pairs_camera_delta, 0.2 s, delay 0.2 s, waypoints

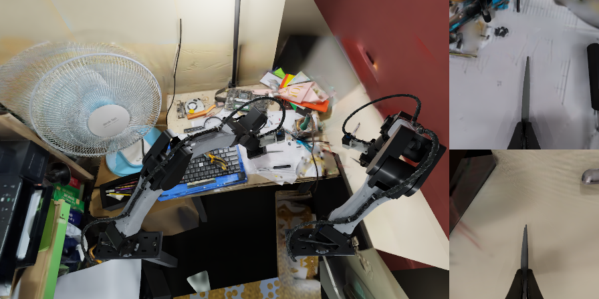R 514 52 951, 4 46 89, 64 -70 33, 6. L 151 6 982, 56 31 77, 11 89 -44, 5. Camera 888, -2 -47 -88

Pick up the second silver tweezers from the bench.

R: position x=-1 y=-17 z=-45 rotation rx=-0.1 ry=+0.0 rz=+0.0 grip=-4 | L: position x=-23 y=-12 z=-48 rotation rx=-0.8 ry=-1.6 rz=+0.3 grip=-5
